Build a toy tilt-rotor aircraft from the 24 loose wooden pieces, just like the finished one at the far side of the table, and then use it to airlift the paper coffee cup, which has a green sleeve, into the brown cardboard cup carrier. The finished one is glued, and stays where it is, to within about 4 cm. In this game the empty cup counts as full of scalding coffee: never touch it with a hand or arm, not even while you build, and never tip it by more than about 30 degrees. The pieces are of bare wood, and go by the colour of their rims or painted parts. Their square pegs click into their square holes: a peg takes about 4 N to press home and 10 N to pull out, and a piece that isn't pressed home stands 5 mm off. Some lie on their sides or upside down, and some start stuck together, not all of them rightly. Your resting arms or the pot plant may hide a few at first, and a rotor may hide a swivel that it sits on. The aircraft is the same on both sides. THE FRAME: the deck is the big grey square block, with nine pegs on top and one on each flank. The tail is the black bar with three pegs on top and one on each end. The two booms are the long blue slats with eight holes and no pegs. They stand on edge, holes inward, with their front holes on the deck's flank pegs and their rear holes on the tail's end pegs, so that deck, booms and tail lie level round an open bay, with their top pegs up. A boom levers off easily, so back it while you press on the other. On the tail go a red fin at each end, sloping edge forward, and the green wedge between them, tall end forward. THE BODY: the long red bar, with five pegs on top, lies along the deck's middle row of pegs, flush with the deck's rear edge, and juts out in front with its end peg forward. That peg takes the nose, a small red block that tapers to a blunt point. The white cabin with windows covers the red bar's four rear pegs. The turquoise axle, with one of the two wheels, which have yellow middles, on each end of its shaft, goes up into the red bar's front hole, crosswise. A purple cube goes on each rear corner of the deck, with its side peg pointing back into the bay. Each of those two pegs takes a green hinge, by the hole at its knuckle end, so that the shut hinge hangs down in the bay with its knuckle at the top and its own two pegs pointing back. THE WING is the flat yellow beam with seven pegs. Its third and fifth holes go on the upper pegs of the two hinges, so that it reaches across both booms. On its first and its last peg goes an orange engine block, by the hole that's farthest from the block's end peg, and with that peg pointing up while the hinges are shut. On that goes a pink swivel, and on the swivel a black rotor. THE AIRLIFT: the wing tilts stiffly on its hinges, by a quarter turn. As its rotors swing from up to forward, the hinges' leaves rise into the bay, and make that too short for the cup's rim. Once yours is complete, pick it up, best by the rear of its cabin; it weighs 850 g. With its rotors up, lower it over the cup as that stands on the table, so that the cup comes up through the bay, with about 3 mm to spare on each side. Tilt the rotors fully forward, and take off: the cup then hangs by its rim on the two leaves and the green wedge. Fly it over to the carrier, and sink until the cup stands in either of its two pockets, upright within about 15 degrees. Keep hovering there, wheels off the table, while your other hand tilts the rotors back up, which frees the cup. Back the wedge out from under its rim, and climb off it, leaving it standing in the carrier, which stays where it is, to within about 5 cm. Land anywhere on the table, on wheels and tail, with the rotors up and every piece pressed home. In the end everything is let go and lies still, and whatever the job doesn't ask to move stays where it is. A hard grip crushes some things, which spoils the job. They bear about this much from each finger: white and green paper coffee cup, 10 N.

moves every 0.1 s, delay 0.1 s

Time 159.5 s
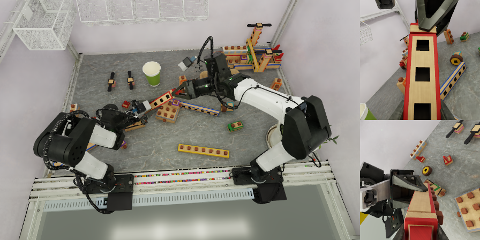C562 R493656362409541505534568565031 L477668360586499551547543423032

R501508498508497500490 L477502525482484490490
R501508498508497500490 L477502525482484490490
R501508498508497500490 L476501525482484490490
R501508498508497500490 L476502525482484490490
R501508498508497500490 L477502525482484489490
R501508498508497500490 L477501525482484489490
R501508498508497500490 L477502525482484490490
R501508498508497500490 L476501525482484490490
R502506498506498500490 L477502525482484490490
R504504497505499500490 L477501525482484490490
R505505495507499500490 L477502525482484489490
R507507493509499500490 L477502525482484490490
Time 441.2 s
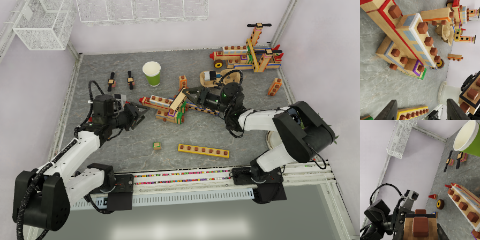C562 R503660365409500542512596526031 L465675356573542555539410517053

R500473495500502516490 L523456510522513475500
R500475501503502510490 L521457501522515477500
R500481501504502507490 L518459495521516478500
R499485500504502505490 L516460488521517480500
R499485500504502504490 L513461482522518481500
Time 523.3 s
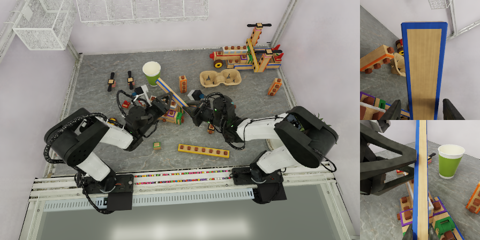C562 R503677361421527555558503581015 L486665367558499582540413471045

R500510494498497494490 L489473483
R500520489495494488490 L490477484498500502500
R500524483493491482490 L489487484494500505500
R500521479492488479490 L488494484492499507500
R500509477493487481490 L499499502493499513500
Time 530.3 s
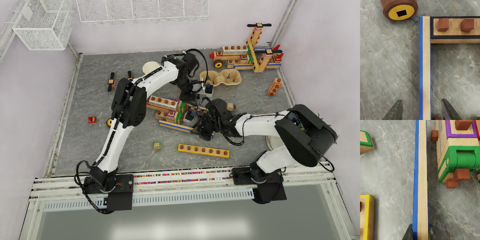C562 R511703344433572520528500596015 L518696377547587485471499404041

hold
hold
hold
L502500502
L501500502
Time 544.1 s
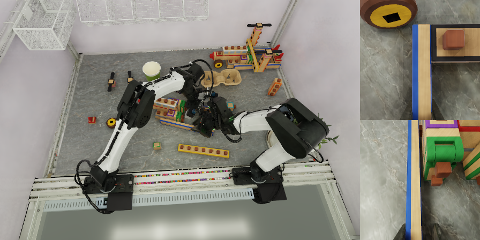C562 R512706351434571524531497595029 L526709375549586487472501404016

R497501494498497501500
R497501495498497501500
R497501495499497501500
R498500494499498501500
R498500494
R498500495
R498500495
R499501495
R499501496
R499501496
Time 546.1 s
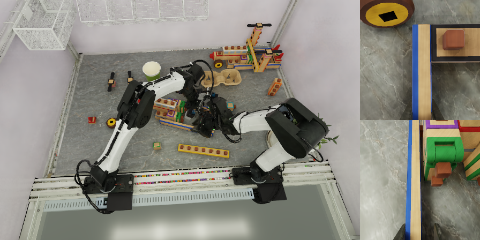C562 R513704349433570523530497595030 L526709374549586485472500404016

R534466489 L499501504
R535471484496501494500 L497502504
R530485474490501487500 L497502505
R519503467484500480500 L498501507
R515511467482502475500 L499501507
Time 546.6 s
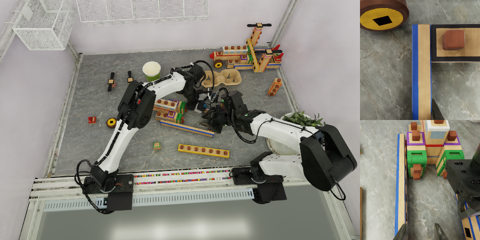C562 R522691348438573529534492594030 L526709373548586484472498404016

R514515469484504472495 L499501507
R517515473486507471495 L499501505
R520517476490509469492 L500501504
R522517478493509468494 L500501504
R523517481497509468491 L500501503
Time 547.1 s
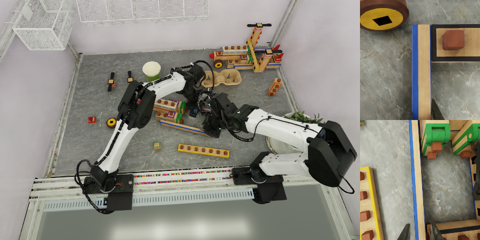C562 R522694341462589526535488593020 L526709373548586484472498404016

R524516485500509469494 L500501503
R524516488504508470492 L500501503
R523516491507507470495 L500501502
R521515493511506472494
R520513495513505473500
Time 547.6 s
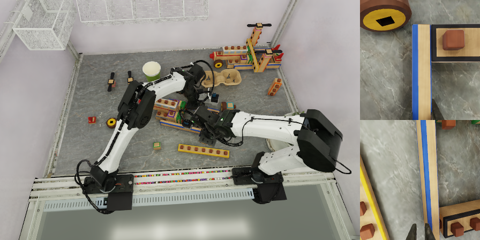C562 R525701337492593535532469590006 L526709373549586485471500404016

R518510497516503475493
R517508499518502476500
R517505502515502481500
R517504505511502486500
R516503507508502489500
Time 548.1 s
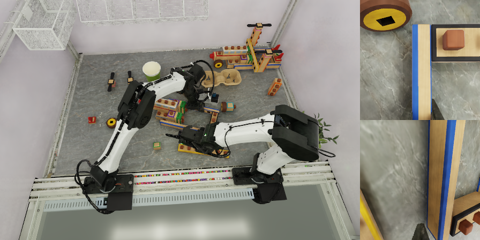C562 R526705337508584553525447581000 L526709374549586485471500404016

R516506506506501489500
R518510503504500488500
R519509500503500489500
R518506498501500489500
R517504497500500490500
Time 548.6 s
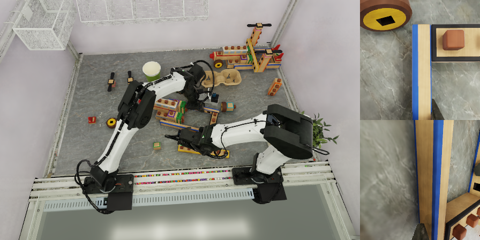C562 R526706339510581558525442577000 L526709374549586485471500404016

R516503496499499490500
R516503496499499490500
R517503495499499490500
R516503495499499490500
R515503495498500491500
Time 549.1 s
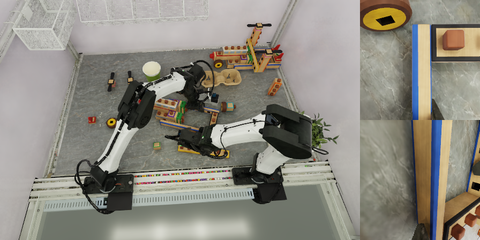C562 R528707339513580559522440577000 L526709374549586485471500404016

R511502496498500494500
R507501498499500496500
R503500499
hold
hold
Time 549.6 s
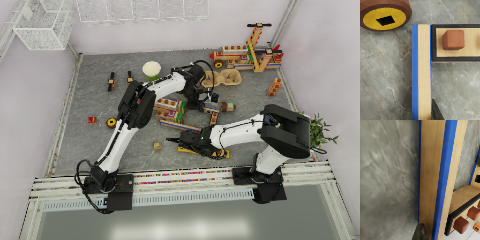C562 R530707338517580558519440578000 L526709374549586485471500404016

hold
hold
R499500498500499499500
R500501497501498497500
R501501500501498498500
R503500505
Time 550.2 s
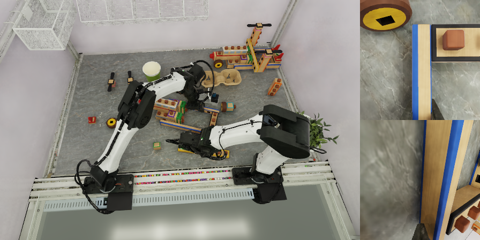C562 R530707337518579558516439578000 L526709374549586485471500404016

R503499508
R501499509
R501497511
R501497512501500501500
R502495514503500500500 L498500495499500501490
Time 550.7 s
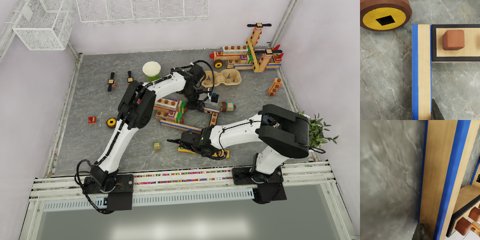C562 R532708339519579558514439578000 L526709374549586486472500404016

R502493516505501500500 L498501490498501502490
R503491517506501500500 L497502483496502503490
R504490518507502500500 L496502478494503503490
R504489518508502499500 L494503475493503504490
R504489517508502499500 L494503474493504504490
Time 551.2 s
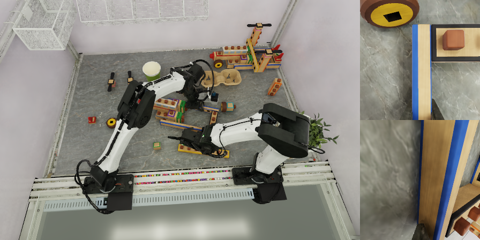C562 R532708341519579558514439578000 L526709375549586487473501404016

R504488517508502499500 L494503471492504504490
R505488518509502499500 L493503467491505505490
R505487519510502499500 L492504465490505505490
R506486520510502499500 L492504462489505506490
R506485521511503498500 L492504459487506506490
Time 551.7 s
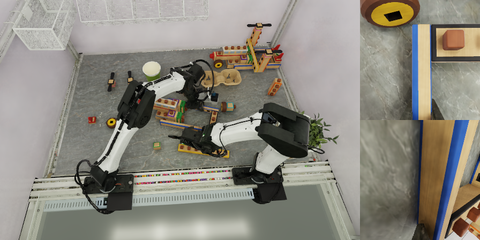C562 R532708341519579558514439578000 L526709375548587488474501404016

R506485521511503498500 L492504458487506506490
R506485520511503499500 L492504458487506506490
R506485520511503499500 L492504458487506506490
R506485520511503499500 L492504458487506506490
R506485520511503499500 L492504458487506506490
R506485519511503499500 L492504458487506506490
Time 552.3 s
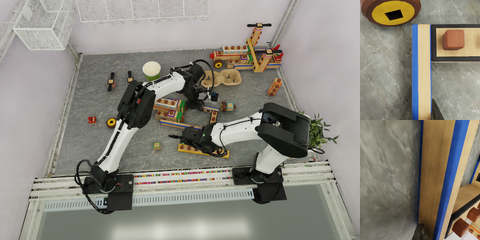C562 R532708342519579558513439578000 L526709375548587488474501403016

R506484519511503499500 L492503458487506506490
R506484519511503499500 L492503458487506505490
R506484519511503499500 L492504458487506505490
R506485519511503499500 L492504458487506505490
R506484519511503499500 L492504458487506506490
R506484519511503499500 L492504458487506506490
R506484519511503499500 L492503458487506506490
R508484522511503498500 L492503456487507505490
R510484524512503499500 L492503454486507506490
R511484526513503499500 L492503453486508506490
R512484526513503499500 L492504451485509506490
R511484525513503498500 L492503450485509505490
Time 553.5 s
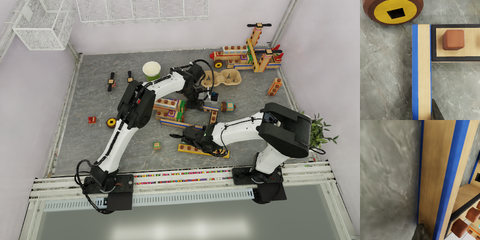C562 R533709343518579559513438578000 L526709376548587489476501403016

R511484525513504498500 L492503450485510505490
R510484523512504498500 L492503448485510505490
R510484523512505498500 L492504448485510505490
R510484523513505499500 L492503448485510505490
R510484523513505499500 L492503448485510505490
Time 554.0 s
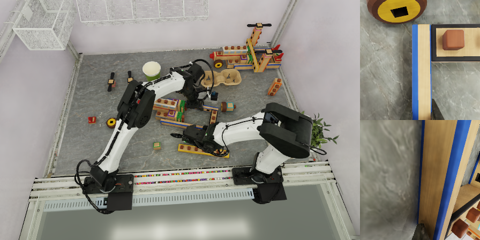C562 R533709343518578559512438578000 L526709376548587489476501403016

R510484523513505499500 L492503448485510505490
R510484523512505499500 L492504448485510505490
R510484523512505499500 L492504448485510505490
R510484523512505499500 L492503448485510505490
R510484522512505499500 L493503447485511505490
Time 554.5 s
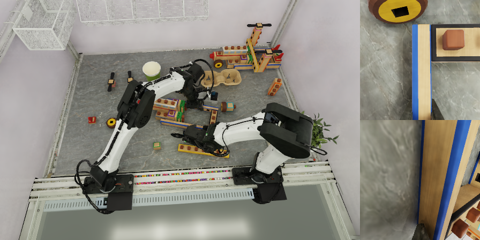C562 R533709343517578560511438578000 L526709376549587489477501403016

R510484522512506499500 L493504447485511506490
R505487513509504500500 L494502460489509504490
R502490506507502501500 L496501470492508502490
R500492501505501502500 L497500477494507501490
R498494497503501502500 L498500483496506501490
R497496496501500502500 L499499488497505500490
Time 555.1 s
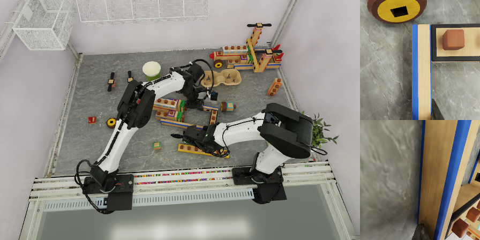C562 R533709343517578560512438577000 L525709376548587488476500403016

R497496495500500503500 L501498493499504499490
R496497495499500503500 L502498497500503499490
R496497494499500503500 L503498497
R495497492499500504500 L503498496500503499490
R495497493500501504500 L504498495500503499490
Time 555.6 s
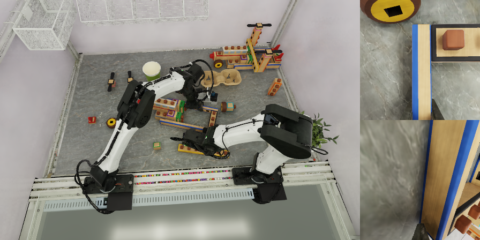C562 R533709340517578560510438578000 L525709375548587487474500403016

R495497492500501504500 L504498494
R495497492500501503500 L504498495
R496497494499501503500 L503498495
R497497497500502503500 L502498496
R497497500500502503500 L502498497
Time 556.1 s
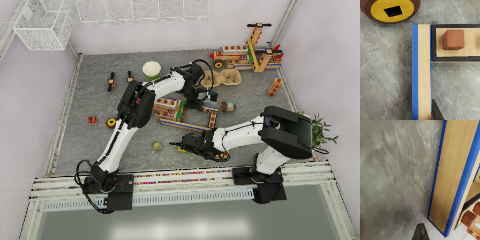C562 R532709338516578560511438578000 L525709375548587487473500404016

R496497500500501503500 L502498498
R496497501500501503500 L502498499
R496497501500501503500 L502498499
R496497501 L502498500
R496497501 L502498500
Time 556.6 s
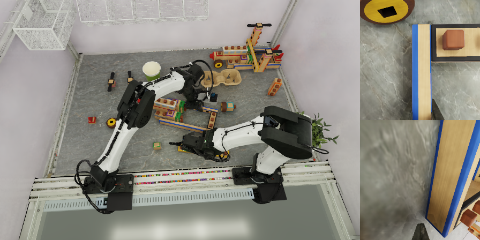C562 R532709337517578560512438577000 L525709375548587486472500404016

R496497501 L502498500
R496497500 L502498500
R497498500 L502498500
R497499500 L502498500
L502498500
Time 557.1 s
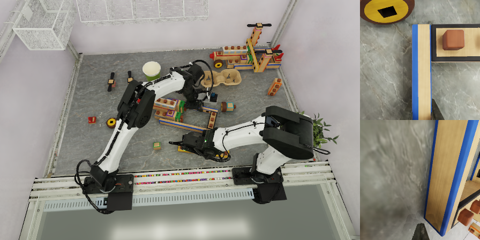C562 R532708338515578560513438577000 L525709375548587486472500404016

L502498500
hold
hold
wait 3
L499500500500499500515
L498501500500500500515
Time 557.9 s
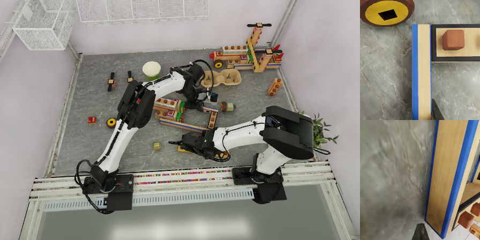C562 R531708338515579560513438577000 L525709374548587486472500404023

L498501500500500500513
L498502500
L498502500
L498502500
L497503500
